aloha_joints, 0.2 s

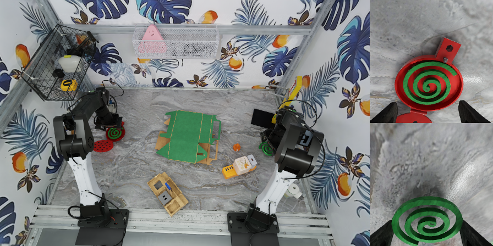R joints -22 116 81 -57 0 46, 336 -435 30, -4 2 -100, -93 -38 3, 81. L joints 8 126 100 -65 0 5, 416 359 48, -1 -1 -100, 5 -100 0, 77. Camera -116 -43 903, 56 3 -83, 3 -100 -1
[0.136, 2.194, 1.747, -1.129, 0.008, 0.087, 0.83, -0.378, 2.021, 1.413, -0.997, -0.007, 0.807, 0.88]

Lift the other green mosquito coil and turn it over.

[0.136, 2.194, 1.747, -1.129, 0.008, 0.087, 0.84, -0.375, 1.986, 1.431, -1.014, -0.012, 0.810, 0.88]
